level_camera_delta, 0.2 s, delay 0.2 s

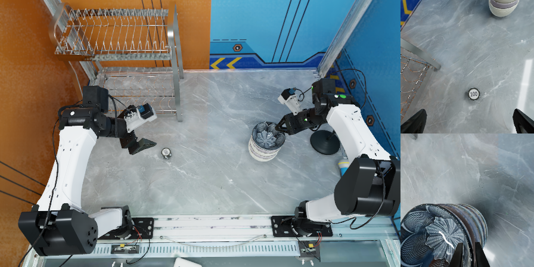R 279 706 449, -47 84 28, 82 31 48, 13. L -175 637 391, 62 71 33, 35 13 -93, 94. Camera 862, -1 86 51, 100 1 0

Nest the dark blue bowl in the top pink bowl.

R502509502497501498523 L500500500500500500501
